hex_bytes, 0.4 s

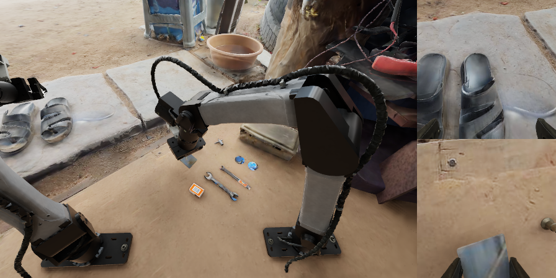R -60 482 353, -19 96 22, 82 3 58, 45. L -578 367 492, -23 59 77, 94 -8 34, 93. Camera 541, 4 75 66, 100 -5 0

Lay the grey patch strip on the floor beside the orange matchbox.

7977C291E7FB8037FC898800800800800800800000
